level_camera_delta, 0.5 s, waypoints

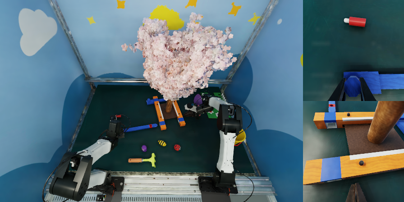R 260 844 567, -81 58 2, -2 -7 100, 0. L -225 829 434, -14 71 69, 98 0 20, 20. Camera 870, 1 77 64, 100 -1 0

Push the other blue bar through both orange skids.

R498504491492500502500 L502497501502500500480
